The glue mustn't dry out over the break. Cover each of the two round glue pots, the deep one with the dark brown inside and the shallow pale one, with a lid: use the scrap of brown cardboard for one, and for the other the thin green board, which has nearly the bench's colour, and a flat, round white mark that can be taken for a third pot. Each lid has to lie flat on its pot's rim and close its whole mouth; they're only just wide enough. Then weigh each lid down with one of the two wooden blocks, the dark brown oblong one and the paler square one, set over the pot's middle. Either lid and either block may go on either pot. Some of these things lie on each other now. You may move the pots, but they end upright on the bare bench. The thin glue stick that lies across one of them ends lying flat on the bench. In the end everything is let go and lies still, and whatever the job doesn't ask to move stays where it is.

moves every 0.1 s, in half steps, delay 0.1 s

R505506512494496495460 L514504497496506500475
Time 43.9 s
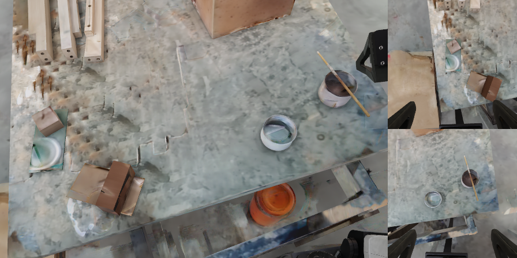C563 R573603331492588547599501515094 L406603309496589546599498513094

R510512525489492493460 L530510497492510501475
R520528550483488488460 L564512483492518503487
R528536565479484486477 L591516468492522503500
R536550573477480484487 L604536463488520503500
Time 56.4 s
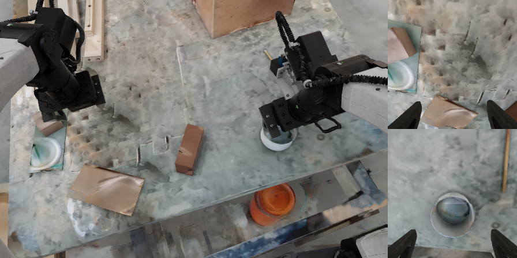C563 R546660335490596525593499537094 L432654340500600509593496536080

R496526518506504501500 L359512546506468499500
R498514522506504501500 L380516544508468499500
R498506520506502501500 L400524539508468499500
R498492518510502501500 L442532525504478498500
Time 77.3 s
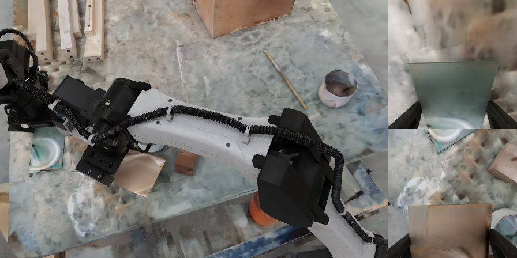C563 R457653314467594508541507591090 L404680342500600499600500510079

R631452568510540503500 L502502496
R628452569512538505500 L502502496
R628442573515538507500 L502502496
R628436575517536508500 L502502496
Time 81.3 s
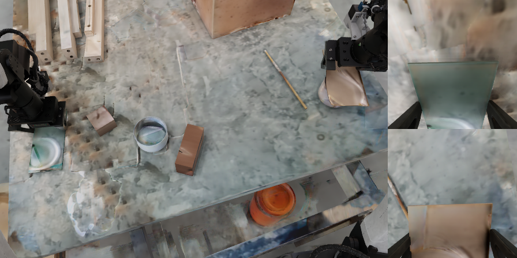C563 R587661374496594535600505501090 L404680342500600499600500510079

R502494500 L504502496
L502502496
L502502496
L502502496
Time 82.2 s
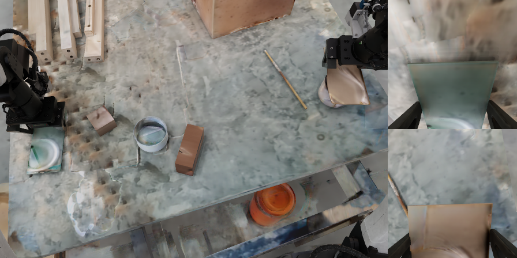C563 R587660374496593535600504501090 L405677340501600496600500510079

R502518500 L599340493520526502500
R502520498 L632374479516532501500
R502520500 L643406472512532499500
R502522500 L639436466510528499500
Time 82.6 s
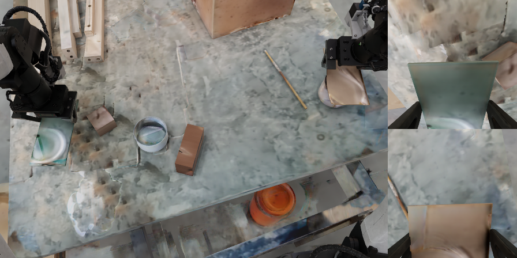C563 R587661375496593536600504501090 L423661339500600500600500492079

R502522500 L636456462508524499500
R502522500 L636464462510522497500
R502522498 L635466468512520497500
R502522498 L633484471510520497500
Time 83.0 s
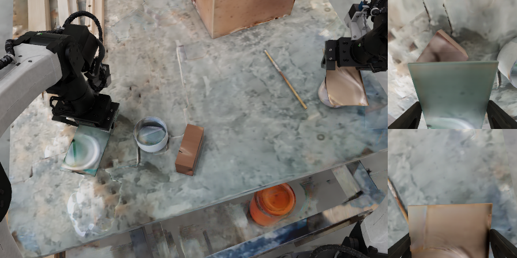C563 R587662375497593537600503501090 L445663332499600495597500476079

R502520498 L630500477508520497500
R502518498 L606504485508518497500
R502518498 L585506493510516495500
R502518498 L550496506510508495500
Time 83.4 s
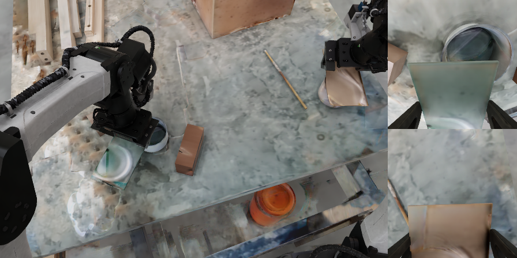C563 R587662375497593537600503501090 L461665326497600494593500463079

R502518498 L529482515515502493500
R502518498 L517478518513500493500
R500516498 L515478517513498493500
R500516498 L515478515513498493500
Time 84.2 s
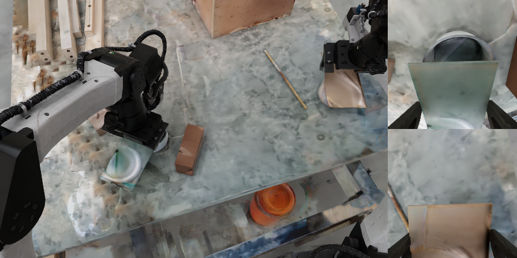C563 R587664375496593535600504501090 L465667327498600496592500462079

L506480505506500497500
L502480504
L502484504
L500492502
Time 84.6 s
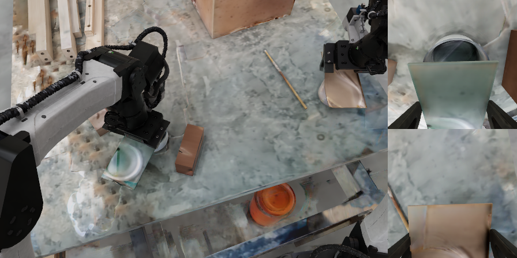C563 R587665375496594535600504501090 L466665327499600499592500462079

hold
hold
hold
R500498500500500500514 L505500510
R500498500500500500505 L508502519
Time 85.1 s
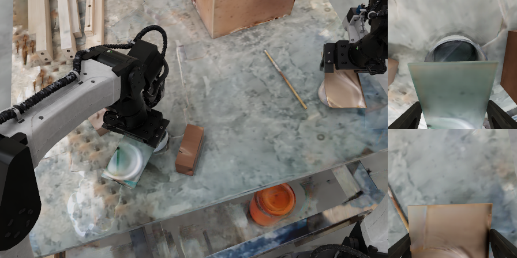C563 R587665375496594535600504501091 L466664328500600500592500462079

L515504533
L517514538
R500452504512500497500 L517530536490500505500
R499406506524500496500 L514542529485500507500
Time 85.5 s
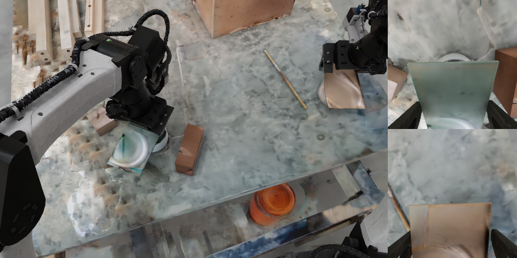C563 R587665375496594535600504501094 L470660336503600507592500462079

R501382506529500494500 L510544523483500507500
R503366508533502495500 L510542519485500507500
R500402496510518505500 L505542510485500507500
R499448484485536515500 L502544502485500507500
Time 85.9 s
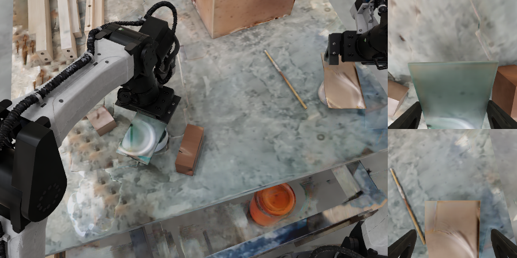C563 R587652375498589545600502500094 L473662343503600507592500462079

R497464466470554523500 L497546492483500507500
R495478447462564527500 L495546490483500507500
R492494431456570526500 L495544488485500507500
R490496427454572524500 L495542488485500507500
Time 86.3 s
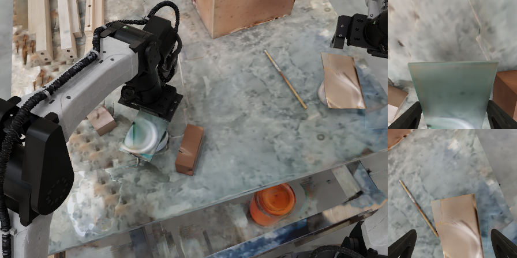C563 R587646373498593536596512475094 L473664343503600505592500462079

R491496439460564519500 L495538488487500507500
R492498449465554513500 L495538488487500507500
R495498461473538508500 L495538488487500507500
R496496472482524504500 L493538487487500507500
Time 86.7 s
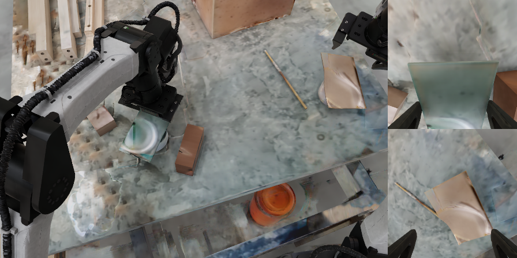C563 R586646369498597524587514452094 L473664343502600505592500462079

R498496476488514501500 L495532488488500505500
R498494482490510499500 L495518490492500503500
R499492484492508499500 L498504496
R499492486492506499500
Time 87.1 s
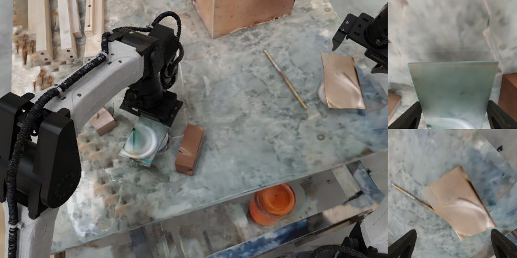C563 R586646367498598520583513446094 L473669342500600499592500462079

R499494488494504499500
R499496492
R499500494
hold
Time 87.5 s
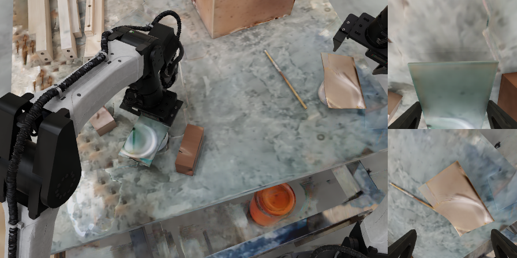C563 R586645365498598518582512444094 L473668342500600500592500462079

hold
hold
hold
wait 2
R482476494508496499495 L500500500500500500516
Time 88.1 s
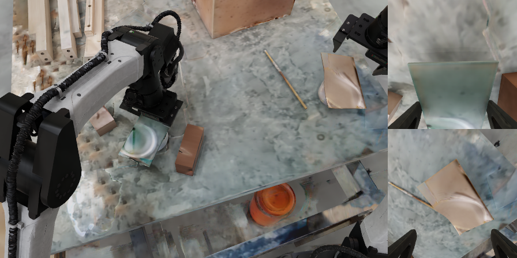C563 R586645365498598517582511444094 L473668342500600500592500462079

R465450485514492497495 L500500500500500500516
R429452468512488499490 L500500500500500500510
R402454451512488501490 L500500500
R383468442508488503490 L502464504508500495500
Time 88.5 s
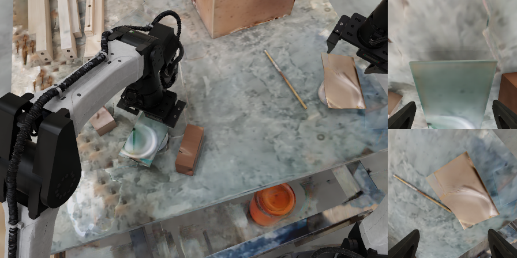C563 R579643363498598518585512448084 L473668342500600500592500462094

R377484441506490505490 L505430508517500491500
R379494439502492504492 L499412510521506492500
R380498443504496504500 L491396511523512492500
R380496447506496505500 L471394512523520494500
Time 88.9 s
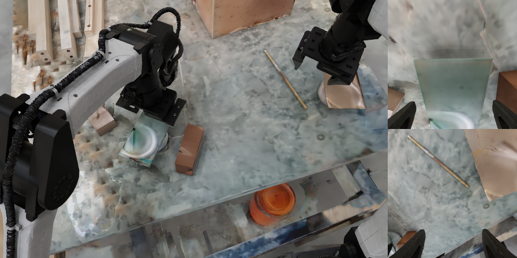C563 R557642353495599515590511457071 L473665342501600502592500461094

R380494447506498505500 L451402512520526498500
R380510451502498504500 L423420513518534502500
R380526451498500502500 L398432517516538503500
R380528451498500502500 L384450516513542507500
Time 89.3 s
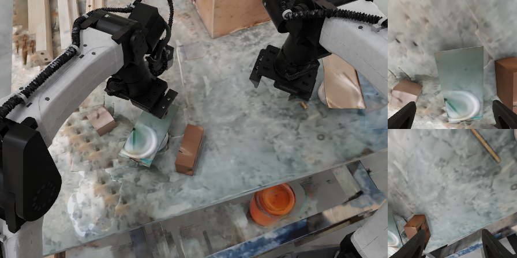C563 R532644342493599512593511465071 L465653345504599510586502449094

R380528451498500502500 L385466510511544509500
R380528453498500502500 L389486506511548511500
R377522457502500504500 L393494507511550511500
R375520463505498506500 L413506512515546509500
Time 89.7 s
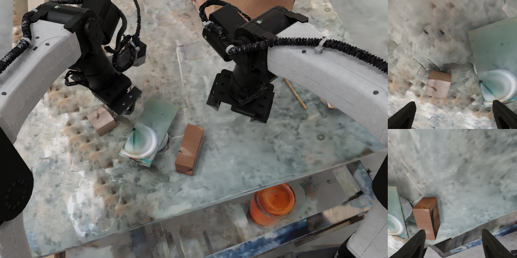C563 R512649331494600507595508471071 L447653345502600508575504434094

R375522465505496506500 L432512520518542506500
R398536473503496506500 L458536518514534505500
R419546483503498506500 L476556518508528505500
R456546496502502504500 L486548517506518503500
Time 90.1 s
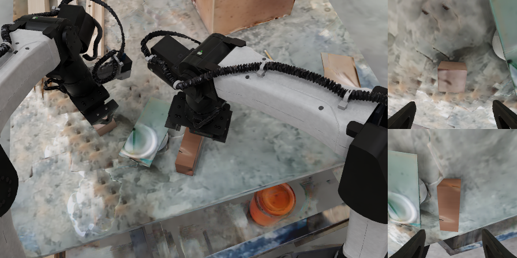C563 R495653324492599507597509477071 L440659344501600507564505424094

R479542506500504500500 L489542515502512502500
R493528509 L489532513502506502500
R497518508 L487524509
R499508508 L487514509
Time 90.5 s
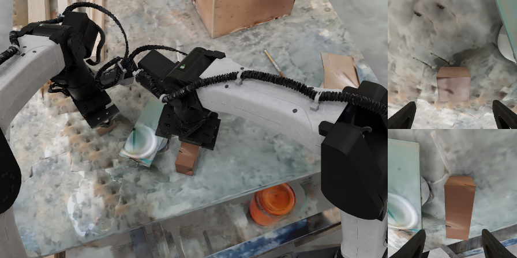C563 R492659323493600506597508476071 L440663345501600507560505420094

R499504508 L487512509
R499504508 L487512509
R499504508 L487512509
R501504506 L489510507
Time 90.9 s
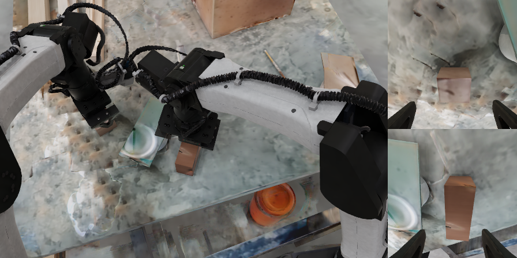C563 R491659323493600506597508476071 L439664346501600507559505420094

R502506504 L492508503
R504506500 L496504504
R506504499
R504502498
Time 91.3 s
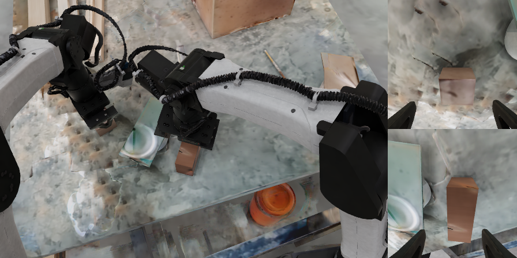C563 R491659324492599507597509476071 L438665346501600508559506420094

hold
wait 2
R504512498498500498500 L498512496496500500495
R504524498494500495500 L498524496494500499495
R508540497493500491500 L497538492490500501490
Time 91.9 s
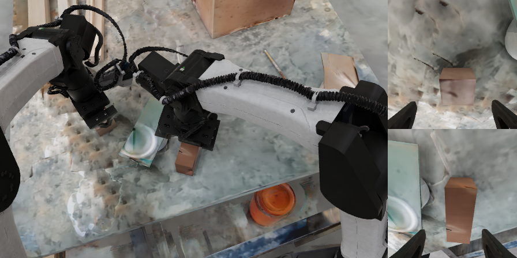C563 R491660324493600506597508476071 L438666346501600508559506419089

R508552497489500487500 L497548490486500501490
R508556497489500487500 L497550488486500501493
R508552497489500489500 L497544488488500501500
R506534497493500491500 L499532490490500501500
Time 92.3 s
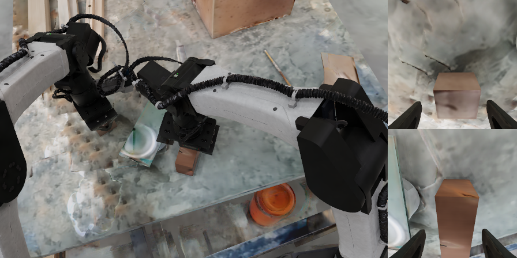C563 R492668323499600502597501475071 L438673345500600502559501419079

R504524498494500495500 L501524492492500501500
R504514500 L501516494
R504510500 L500508496
R504508500 L502502496
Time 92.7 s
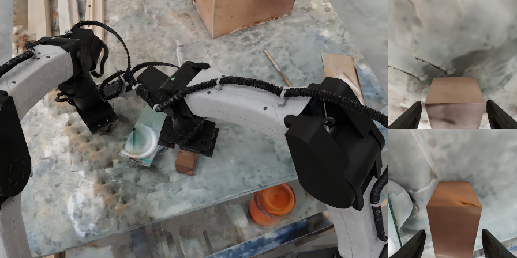C563 R493670323500600501597500475071 L438675345500600499559499419079

R504508498
R504508498
R504510498
R504508498
R502506498
hold
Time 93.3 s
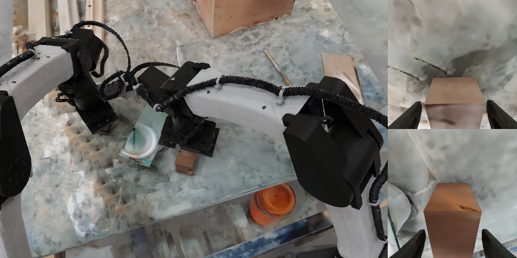C563 R493671323501600500597499475071 L438676345500600499559499419079

hold
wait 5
R500500498498500500492 L500498498500500500492
R500500498498500500492 L498498498500500500492
R500500498500500500484 L498498498500500500484
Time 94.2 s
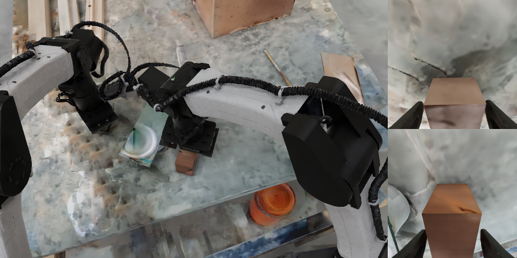C563 R493672323501600500597499475066 L438676345500600499559499419073

R500498498500500500484 L500498498500500500484
R500496498500500500484 L500498498500500500484
R500498498500500500484 L500498498500500500484
R500498498500500500484 L500498498500500500484
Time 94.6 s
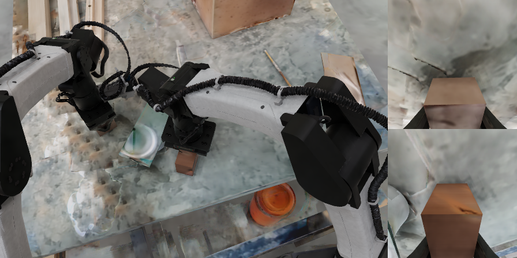C563 R493672323501600499597499475040 L438676345500600499559499419051

R500498498500500500484 L500498498500500500484
R500498500500500500492 L500500498500500500492
R500498500500500500492 L498498498500500500492
R494454503507500509492 L500500498500500500492
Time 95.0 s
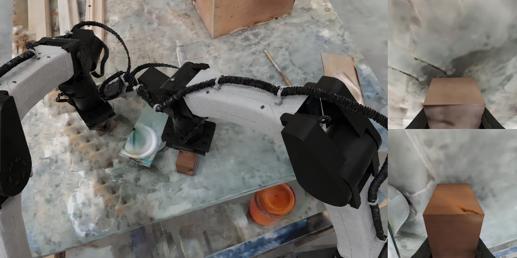C563 R493672323501600499597499475040 L438676345500600499559499419051

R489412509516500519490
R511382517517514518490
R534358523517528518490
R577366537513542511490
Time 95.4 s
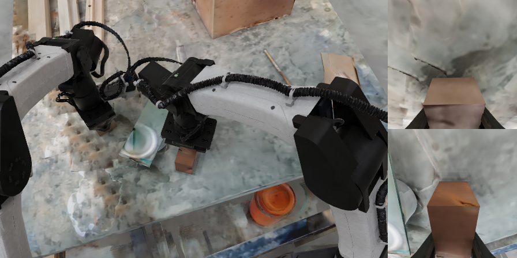C563 R493665324497600503596503473036 L438676345500600499559499419051

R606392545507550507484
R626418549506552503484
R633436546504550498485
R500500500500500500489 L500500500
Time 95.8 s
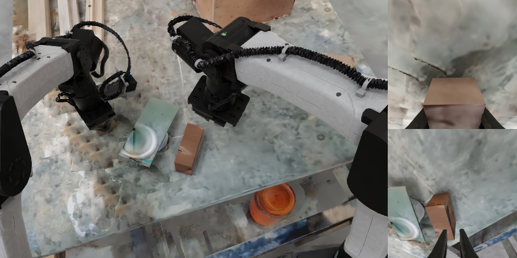C563 R511649334494600507585509448011 L438676345500600499559499419051

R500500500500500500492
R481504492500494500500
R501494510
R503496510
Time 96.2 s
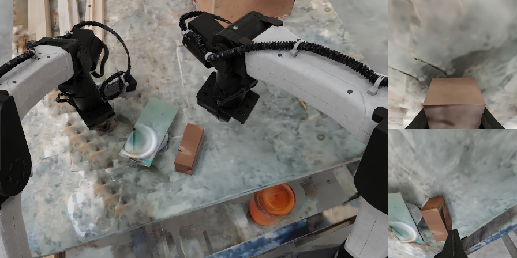C563 R511650332495600506586507449000 L438676345500600499559499419051

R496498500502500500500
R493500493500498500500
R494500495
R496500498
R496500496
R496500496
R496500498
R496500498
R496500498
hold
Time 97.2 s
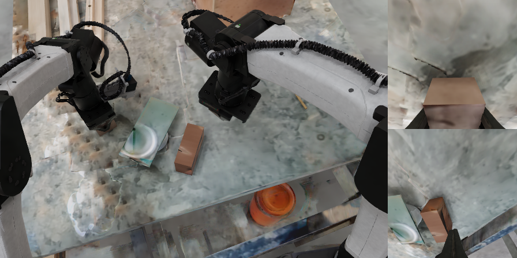C563 R511650333495600506585507449000 L438676345500600499559499419051

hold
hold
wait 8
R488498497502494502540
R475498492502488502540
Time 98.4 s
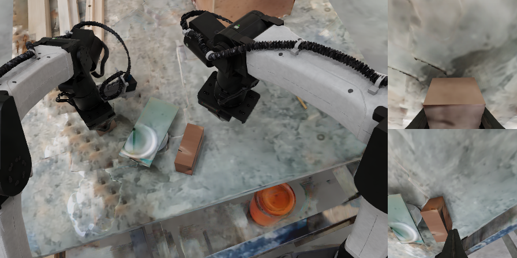C563 R511650332495600506586507449017 L438676345500600499559499419051

R445498483504478504540
R422498479508472505530
R402506477509466507522
R395514479511464509508
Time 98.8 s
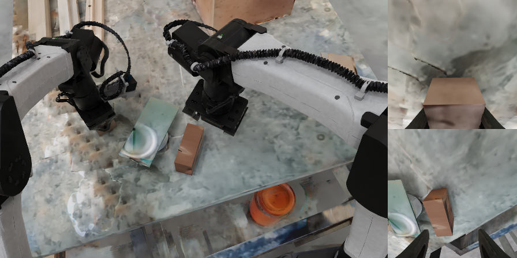C563 R501651327495600505591507460069 L438676345500600499559499419051

R418530495511472509500
R443540507511478509500
R466536517509488507500
R482536519506492503500
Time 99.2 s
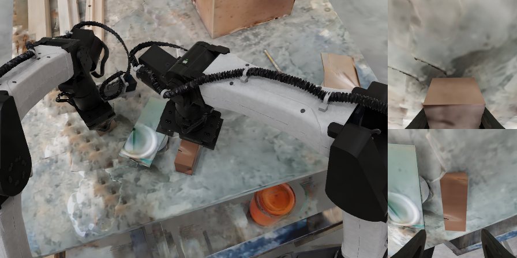C563 R492656323493600505595508471070 L438676345500600499559499419051

R488526517504496500500
R493518515
R495508516506496503500
R493504515506496505500
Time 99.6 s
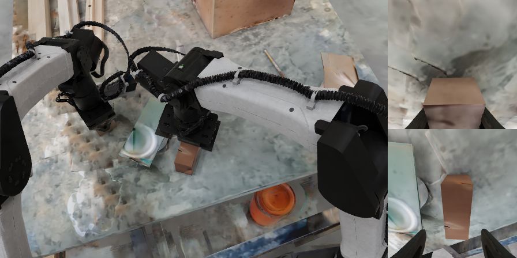C563 R492659323494600505596507471070 L438676345500600499559499419051

R493504515506496505500
R495504516506498505500
R495504512
R497502508
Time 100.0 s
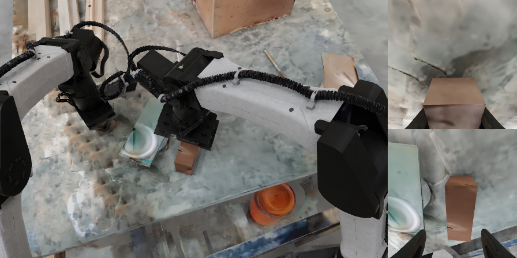C563 R491660324492599506596509473070 L438676345500600499559499419051

R499500506
hold
hold
R504500500
